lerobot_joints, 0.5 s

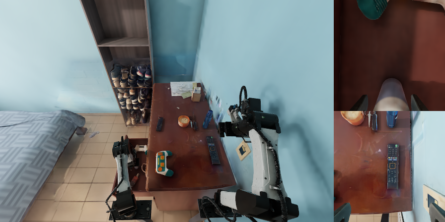R joints -14 77 98 -85 -7 -10, 270 -274 305, 45 1 -89, -3 -100 -2, 94. L joints 17 180 85 25 5 12, 394 335 -355, 36 3 -93, 7 -100 0, 52. Camera -96 43 839, 70 -1 -72, -2 -100 0
{"right_j1.pos": -13.7, "right_j2.pos": 76.7, "right_j3.pos": 97.5, "right_j4.pos": -84.8, "right_j5.pos": -6.6, "right_j6.pos": -10.2, "right_grip.pos": 100, "left_j1.pos": 16.9, "left_j2.pos": 180.1, "left_j3.pos": 85.3, "left_j4.pos": 25.2, "left_j5.pos": 4.6, "left_j6.pos": 11.9, "left_grip.pos": 55}

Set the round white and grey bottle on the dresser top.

{"right_j1.pos": -13.7, "right_j2.pos": 76.7, "right_j3.pos": 97.5, "right_j4.pos": -84.8, "right_j5.pos": -6.6, "right_j6.pos": -10.2, "right_grip.pos": 100, "left_j1.pos": 16.8, "left_j2.pos": 181.5, "left_j3.pos": 85.3, "left_j4.pos": 24.7, "left_j5.pos": 4.4, "left_j6.pos": 11.9, "left_grip.pos": 28}
